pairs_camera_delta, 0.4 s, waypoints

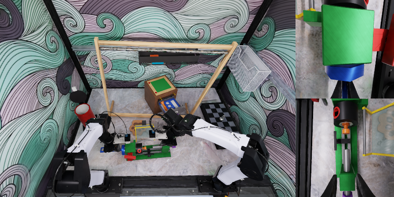R 73 241 766, -46 60 65, -8 -76 64, 28. L -171 293 797, 35 70 62, 10 63 -77, 8. Camera 888, 0 -65 -76

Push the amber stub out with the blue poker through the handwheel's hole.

R: rotation rx=+0.0 ry=+0.1 rz=+0.0 grip=-1 | L: position x=-17 y=+1 z=-1 rotation rx=+0.3 ry=+0.0 rz=-0.2 grip=-8
